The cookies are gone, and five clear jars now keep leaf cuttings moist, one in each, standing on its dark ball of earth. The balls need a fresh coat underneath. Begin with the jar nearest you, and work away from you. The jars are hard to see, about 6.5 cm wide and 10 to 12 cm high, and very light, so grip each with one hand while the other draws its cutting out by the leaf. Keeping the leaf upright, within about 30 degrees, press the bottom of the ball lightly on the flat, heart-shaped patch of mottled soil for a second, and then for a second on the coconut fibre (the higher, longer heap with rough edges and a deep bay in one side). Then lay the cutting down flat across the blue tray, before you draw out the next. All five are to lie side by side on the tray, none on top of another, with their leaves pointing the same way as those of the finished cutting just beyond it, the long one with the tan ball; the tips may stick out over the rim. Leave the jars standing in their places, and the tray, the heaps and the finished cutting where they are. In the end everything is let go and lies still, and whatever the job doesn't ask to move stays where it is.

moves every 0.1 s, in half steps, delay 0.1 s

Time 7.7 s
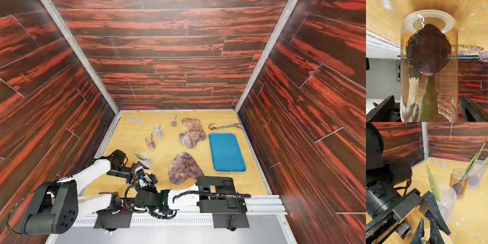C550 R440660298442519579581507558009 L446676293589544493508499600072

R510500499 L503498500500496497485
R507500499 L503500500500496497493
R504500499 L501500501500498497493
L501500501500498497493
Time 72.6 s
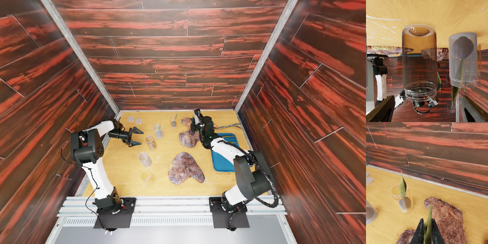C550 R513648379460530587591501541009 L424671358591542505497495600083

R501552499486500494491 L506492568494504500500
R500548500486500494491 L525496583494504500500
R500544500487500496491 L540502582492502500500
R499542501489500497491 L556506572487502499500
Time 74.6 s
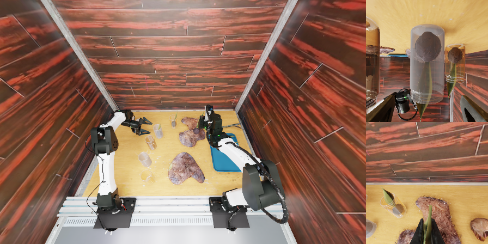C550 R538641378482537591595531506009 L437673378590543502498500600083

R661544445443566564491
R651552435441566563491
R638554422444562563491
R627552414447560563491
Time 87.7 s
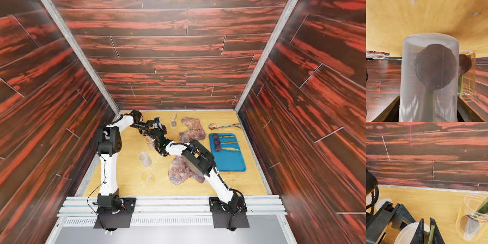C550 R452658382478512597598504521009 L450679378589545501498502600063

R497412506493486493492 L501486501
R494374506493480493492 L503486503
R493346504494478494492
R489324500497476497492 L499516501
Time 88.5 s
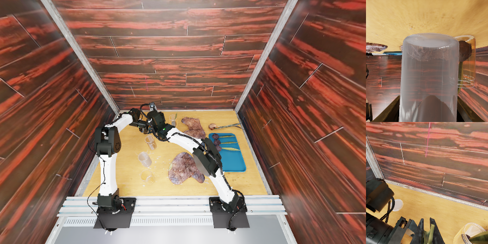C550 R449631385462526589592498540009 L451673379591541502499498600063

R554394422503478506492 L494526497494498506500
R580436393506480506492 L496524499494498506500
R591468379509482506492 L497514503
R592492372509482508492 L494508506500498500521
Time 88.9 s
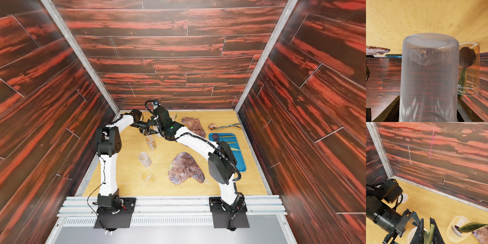C550 R461629371456532584588497547009 L452676377590543501499500600063

R585484376513482515492 L496506504499498499521
R581466378519482521492 L497506503499500499514
R580456379521482527492 L499506501
R578456378521482527492 L500506500
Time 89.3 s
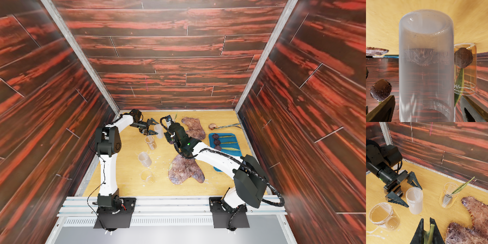C550 R479640352451536580584496553009 L451676378590543501498500600083

R574466376520482525492
R565478385519482521492 L500494500
R558492395517482520492 L500492500
R540510422514486517492 L501494499
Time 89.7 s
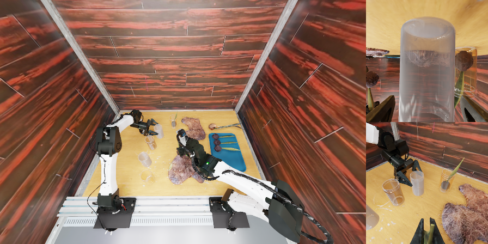C550 R493644333445532577581498559009 L451677378590543501499501600083

R526526442511488514492
R507538467504492507492
R496544482501494501492
R491532489499496499492
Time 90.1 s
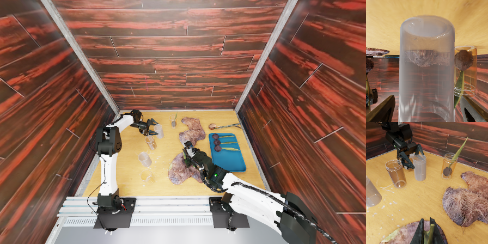C550 R498657326444537574579497561009 L451677378590543501499501600083

R493530490496496496492
R498524487494496494492
R501532484491496492492
R503532486491496492492
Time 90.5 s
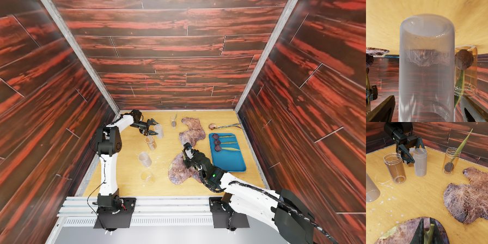C550 R498659326444537574579496562009 L451677378590543501499500600083

R503530486493496493492
R503530486493496493492
R503530486493496493492
R504530484493496493492
R504530484493496493492
R504530484493496493492
R504530484493496493492
R504530484493498493492
R503528486493498493492
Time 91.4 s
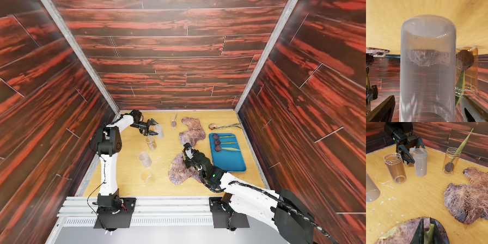C550 R498659326444537574578496562009 L451677378590543500499501600083

R503528486493498493492
R504530487493498493492
R504530487493498493492
R504528487493498493492
R506528489491498492492
R506528489490498493492
R506528489490498493492
R506528489491498494492
R506526489491498494492
R503518491494498497492
R499508493497498500492
R499480493504498510492
R497454494513498518492
R500418503519500527492
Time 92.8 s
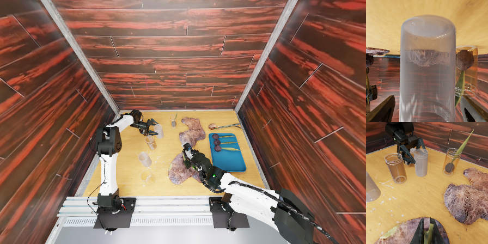C550 R498659325443536574578496562009 L451677378590543501499501600083

R503386514524502532492
R510358544526506534492
R519336572527512535492
R525334614524516529492
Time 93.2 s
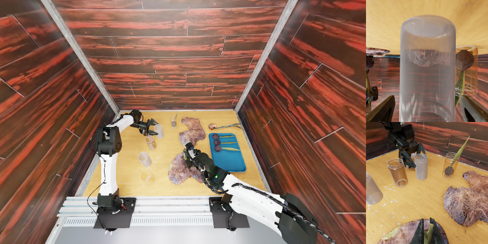C550 R500652329443531576580499560009 L451677378590543501499501600083

R522346637523518522492
R525382654517518514492
R525404657516516510492
R528416657517514508492
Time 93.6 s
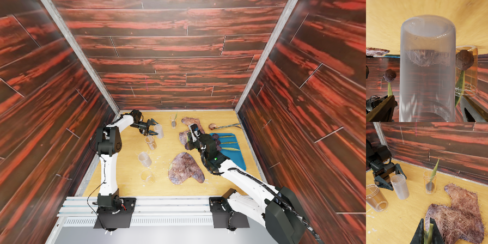C550 R507643353453531583587502549009 L451677378590543501499501600083

R530418655518514507492
R524422636521510507492
R519424617524508507492
R511426583526504508492
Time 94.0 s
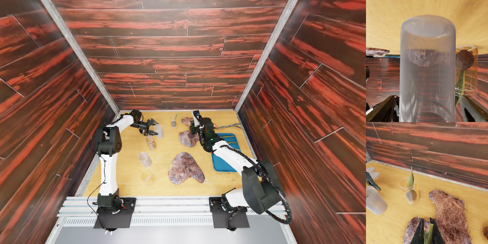C550 R512645375461535585591502541009 L451677378590543501499501600083

R505424561527500510492
R500416540528498511492
R499406530531498511492
R497402525531500511492
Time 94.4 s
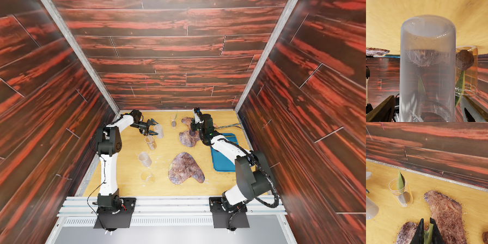C550 R514648380461537584591502541009 L451677378590543501499501600083

R496400524533500510492
R496402524533502510492
R496404524531502511492
R499412521530502510492
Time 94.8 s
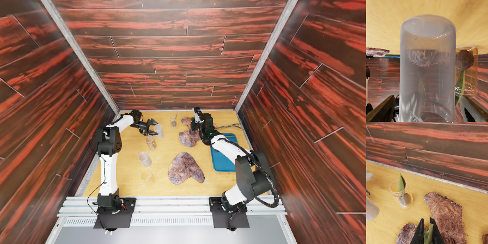C550 R513644381460533586591502541009 L451677378590543501499501600083

R500432514523502508492
R501456507516502504492
R503474503509502503492
R503482500
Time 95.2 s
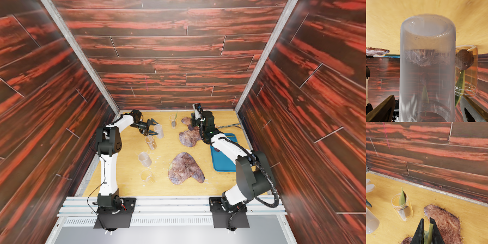C550 R512637383460525588591501541009 L451677378590543501499501600083

R501486499
R501490499
R501492499
R501492499
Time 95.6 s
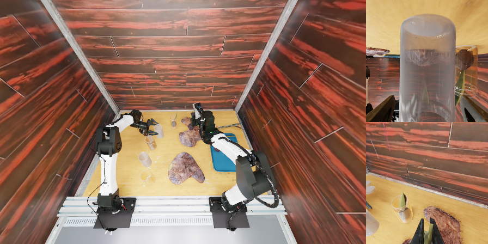C550 R512636383460524588591501541009 L451677378590543501499501600083

R501496499
hold
hold
R500506500
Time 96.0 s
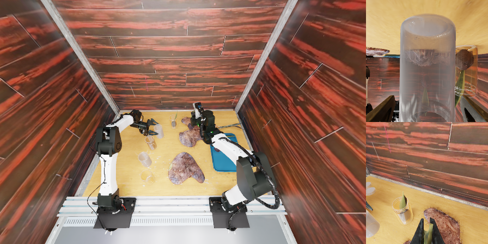C550 R513635383460523589591501541009 L451677378590543501499501600083

R500506500
R500506500
R500506500
R500504500
R500504500
R500504500
R500510500 L493498501
R500518500 L487496502
R500534500 L469492500
R500552500 L453486502
R501576496491500497492 L438482503
R503598494486500494492 L429488498
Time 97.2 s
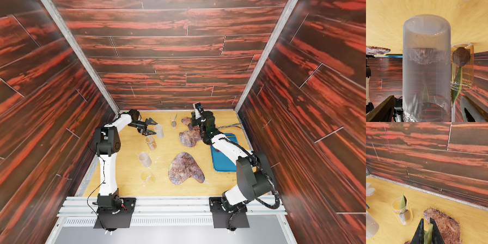C550 R513637382460522589591501541009 L445672379590543503498497600083

R501604493479500493492 L438502498501504499500
R503602491477500492492 L448520496504508499500
R503584491479500493492 L472536503518514498500
R503574491480500495492 L489540514534518497500
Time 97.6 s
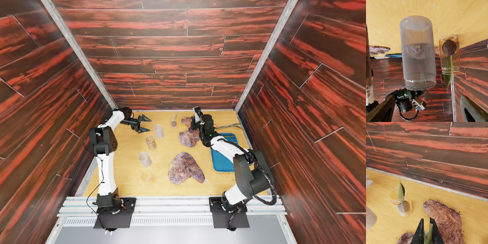C550 R513645382460528587591501541009 L435668381590543506499488599083

R503566491483500494492 L504542527551520497500
R503562491483498494492 L512542539562522497500
R501560490486498494492 L516542549572524495500
R503558489486500494492 L519546552576524497500
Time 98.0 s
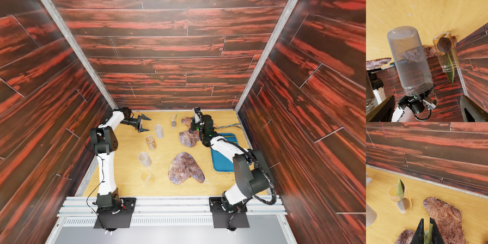C550 R513647381461530587591501541009 L435670385591540509508461592083

R503554489487500496492 L520544554579524496500
R503552489487498496492 L524538552581524498500
R501548490489498497492 L527538549582526496500
R501546490489498497492 L529540548583526498500
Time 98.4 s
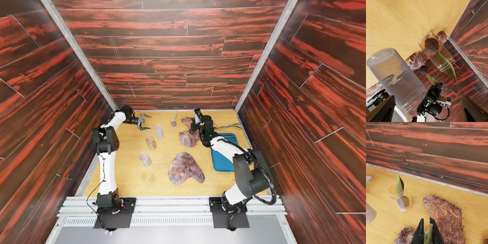C550 R514648381461531587591501541009 L438672392593535514517427566083

R501536493493498499492 L526540548583524498500
R500528494496498499492 L526532548585524499500
R499498499506500503492 L526528545588524499500
R499470501514500506492 L529530542588524499500
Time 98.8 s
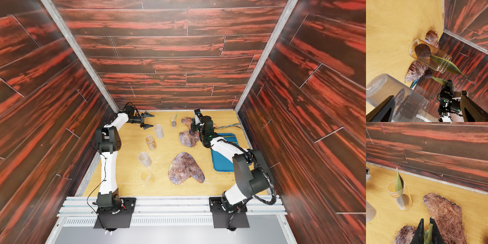C550 R514649381461532586591501541009 L440673397594530517522409535083

R510442499518504513492 L529528539588524499500
R520418494520508517492 L530526538588524499500
R554416483506522528492 L530530535589524501500
R583424472492534537492 L529530534589522501500
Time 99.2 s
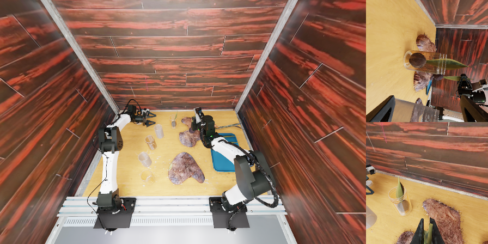C550 R518638380464522590593506536009 L444673402596523518525404490083

R621468462468550547492 L530530532592522501500
R644516453447558554492 L530530529593522499500
R654566441433562560492 L531538525593522499500
R656594429426562561492 L533546521592522501500
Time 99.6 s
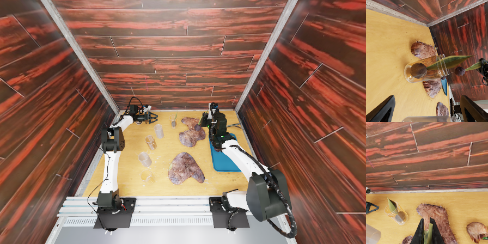C550 R541633374484531594594533505009 L447673405597516517522416450083

R649608414424562563492 L533550515592522501500
R639616401426560564492 L534548511592520501500
R625618390428556564492 L533544510593520499500
R612618383430554566492 L533540507595520501500
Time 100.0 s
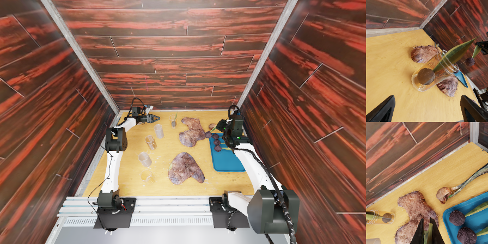C550 R569646361504558582575552460009 L451676407599510513517444419083

R599616373433552566492 L534546500593518499500
R589612366434550567492 L534548497591518499500
R570610372438548566492 L538546493581518498500
R553610381443544564492 L544544490569518498500
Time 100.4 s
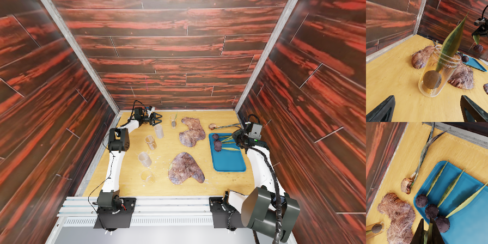C550 R587659344508577563545553428009 L455678406599506509510475404083

R526618408447538560492 L549544487551516497500
R508620426454534556492 L552538487538514498500
R490614451462528547492 L547532490525510497500
R480610463466526540492 L540530491518508498500
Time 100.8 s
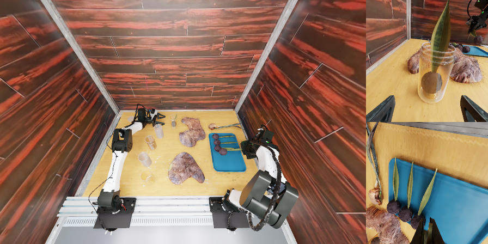C550 R595675332499590543517543411009 L462680404600504502502494400083

R474590472473520533492 L525532497513504498500
R480568480480516526492 L514536500
R481542485489510517492 L507538501
R483528486492506514492 L507542501
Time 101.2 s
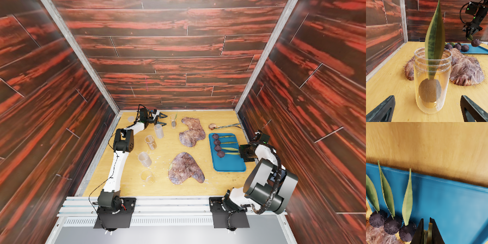C550 R594685331494593535505536407009 L464678403600503501501499400083

R481522485493504513492 L507542501
R480522483493502513492 L506542500
R480522483490502513492 L506538500
R479522482490500513492 L506520500
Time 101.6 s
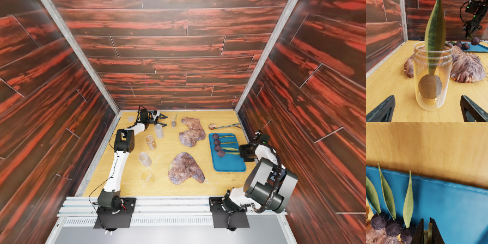C550 R594686331493593535504536407009 L464685403600503500500497400083

R480518483492500511492 L506500503
R483514486493500510492 L504488504
R489508489494500506492 L500490506
R494504494 L499496504
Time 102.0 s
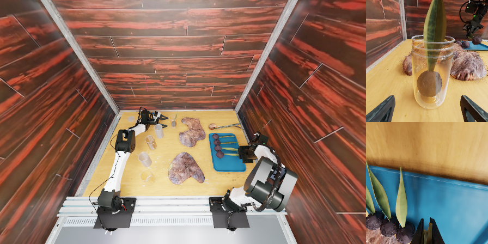C550 R592688329490594533502533406009 L465684403600503500500499400083

hold
hold
hold
hold
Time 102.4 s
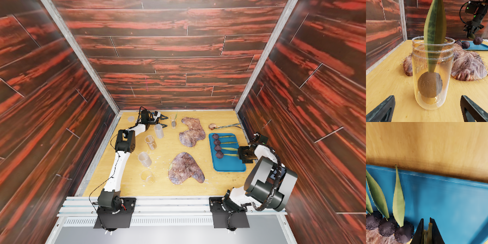C550 R591688328489594532502532405009 L465684403600503500500500400083

R500504503
R500508503
R499516504
R497522506
R500522508
R500520511
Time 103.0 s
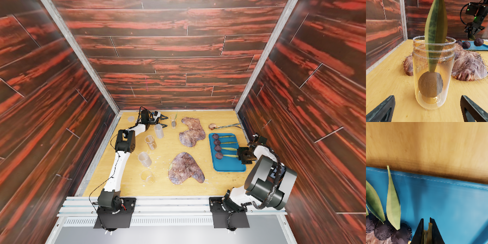C550 R590691327488595530501531405009 L465684403600503500500499400083

R504512513
R504506513504500496492
R504500510504500496528
R503496508504498496528
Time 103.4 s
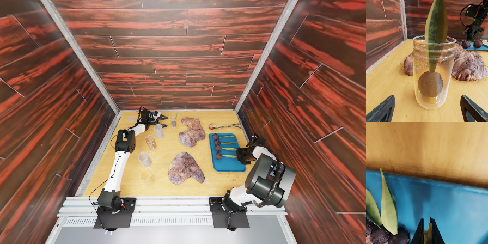C550 R591693328488594531501531405014 L465684403600503500500499400083

R504484501503498497521
R506470497
R508444489
R513418487506496494500
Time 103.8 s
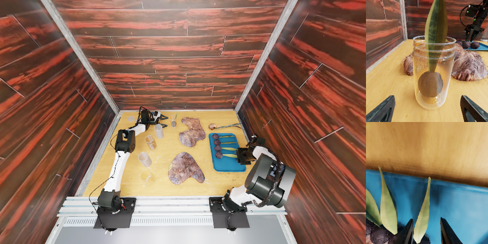C550 R590692327487595530500530405035 L465684403600503500500499400083

R517408503508488486500
R513416513511480480500
R502444547512464470500
R494464572515454459500
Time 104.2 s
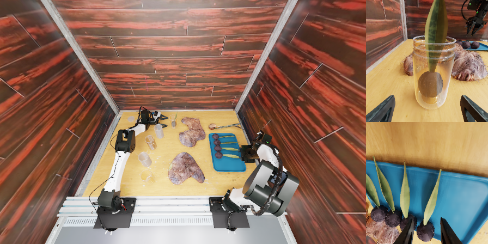C550 R591680330490594534510535407035 L465684403600503500500499400083

R483476609522442446500
R486480637531438438500
R479480656536438435524
R470472664542440432524
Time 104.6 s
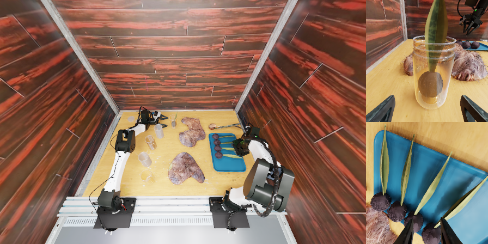C550 R583681344496592539543537417046 L465684403600503500500499400083

R456458664549444433513
R443448663555448436500
R429440655556452440500
R418434649558456444500
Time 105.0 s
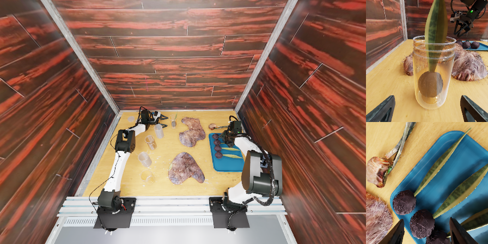C550 R568681365504583556577533446059 L465684403600503500500499400083

R405426637559460449500
R396422625560462453500
R386416610563466458500
R379414600563468461500
